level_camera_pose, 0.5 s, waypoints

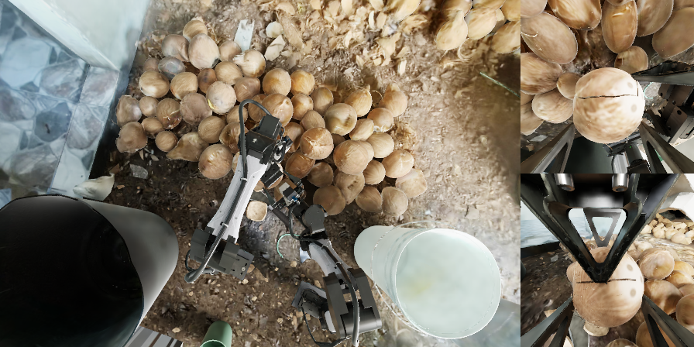R 55 822 52, -64 17 75, 76 -2 65, 85. L 13 778 87, 10 99 -12, 66 -16 -73, 82. Camera 1045, 0 100 10, 100 0 0
R514705263436517575576498565085 L503695272510599488566484427082

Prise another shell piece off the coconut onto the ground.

R514706261435517574575499567068 L503695272509599488546485412066
